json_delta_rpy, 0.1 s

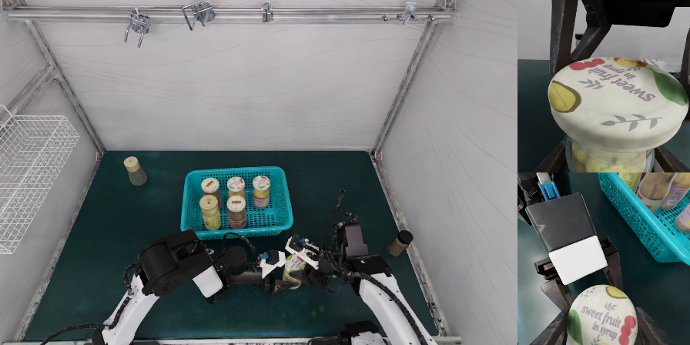R 198 -166 128, 32 66 -68, 91 -42 2, 58. L 199 -161 63, 2 -99 -10, -100 -3 4, 61. Camera -127 -50 895, 65 -2 -76, -1 -100 1

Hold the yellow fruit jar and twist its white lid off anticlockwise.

{"right": {"position": {"x": 0.1, "y": -0.3, "z": 0.6}, "rotation": {"roll": 0.0, "pitch": 0.1, "yaw": 4.0}, "grip": 0.41}, "left": {"position": {"x": 0.4, "y": 0.6, "z": 0.2}, "rotation": {"roll": 0.0, "pitch": 0.0, "yaw": -1.5}, "grip": 0.46}}
